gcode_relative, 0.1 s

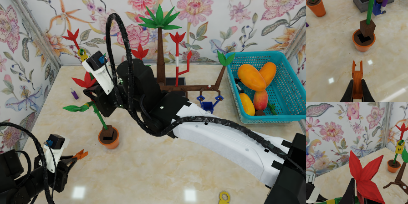R 328 205 313, 37 90 -21, 90 -40 -15, 9. L 197 289 135, 70 -31 -64, -42 -91 -1, 13. Camera -2 -1 710, 59 7 -80, 4 -100 -5

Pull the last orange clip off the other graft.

T1 G91 G1 X0.2 Y0.1 Z-0.3 A0.0 B0.0 C0.0 S0.0
T2 G91 G1 X0.0 Y0.0 Z0.0 A0.0 B0.0 C0.0 S0.0
